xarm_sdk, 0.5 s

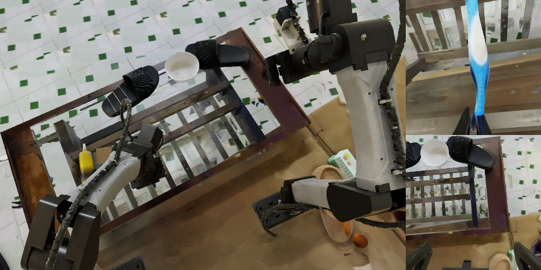R 278 -323 317, 46 1 -89, 0 -100 -1, 93. L 234 74 14, -3 0 -100, -4 -100 0, 9. Camera 11 -1 860, 32 -14 -94, -40 -92 0
right.set_servo_cartesian([277.8, -323.1, 316.8, -179.1, -27.6, -0.6])
right.set_gripper_position(850)
left.set_servo_cartesian([234.3, 74.2, 14.0, 180.0, 1.5, -2.1])
left.set_gripper_position(85)

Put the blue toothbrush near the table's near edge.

right.set_servo_cartesian([273.9, -343.7, 316.8, -179.1, -27.6, -4.8])
left.set_servo_cartesian([233.8, 74.1, 17.4, 180.0, 1.6, -2.4])
left.set_gripper_position(205)
